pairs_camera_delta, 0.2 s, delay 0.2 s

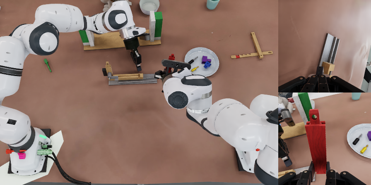R 137 -98 1242, 1 -39 92, 99 16 6, 26. L 0 -128 1375, 28 91 32, 29 24 -93, 0. Camera 1232, -1 -41 -91

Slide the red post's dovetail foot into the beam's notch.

R: position x=-55 y=+13 z=+29 rotation rx=+5.8 ry=+1.7 rz=-4.4 grip=-26 | L: position x=+0 y=+0 z=+0
